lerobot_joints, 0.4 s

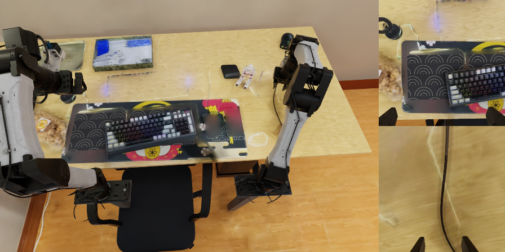R joints -19 133 116 -74 0 0, 425 -455 65, -1 1 -100, -33 -94 -1, 39. L joints 12 78 97 -84 5 10, 276 352 305, 43 0 -90, 0 -100 0, 95. Camera -165 -25 862, 46 -1 -89, -4 -100 -1
{"right_j1.pos": -19.0, "right_j2.pos": 132.7, "right_j3.pos": 115.9, "right_j4.pos": -73.7, "right_j5.pos": -0.1, "right_j6.pos": 0.0, "right_grip.pos": 41, "left_j1.pos": 12.1, "left_j2.pos": 77.8, "left_j3.pos": 97.3, "left_j4.pos": -84.4, "left_j5.pos": 5.1, "left_j6.pos": 10.5, "left_grip.pos": 100}

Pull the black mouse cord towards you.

{"right_j1.pos": -18.8, "right_j2.pos": 133.6, "right_j3.pos": 110.1, "right_j4.pos": -66.9, "right_j5.pos": 0.4, "right_j6.pos": 1.3, "right_grip.pos": 36, "left_j1.pos": 12.1, "left_j2.pos": 77.8, "left_j3.pos": 97.3, "left_j4.pos": -84.4, "left_j5.pos": 5.1, "left_j6.pos": 10.5, "left_grip.pos": 100}
